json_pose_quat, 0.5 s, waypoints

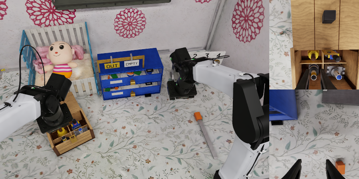R 381 -265 82, 32 -3 -95, -7 -100 1, 47. L 319 200 99, 32 13 -94, 35 -94 -1, 21. Camera -119 2 745, 65 -12 -76, -18 -98 0
{"right": {"position": [0.381, -0.265, 0.082], "rotation": [0.012, 0.986, -0.032, 0.165], "gripper": 0.047}, "left": {"position": [0.319, 0.200, 0.099], "rotation": [0.034, -0.969, -0.176, -0.172], "gripper": 0.021}}

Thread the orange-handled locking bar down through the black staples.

{"right": {"position": [0.337, -0.323, 0.075], "rotation": [0.012, 0.995, -0.002, -0.096], "gripper": 0.048}}
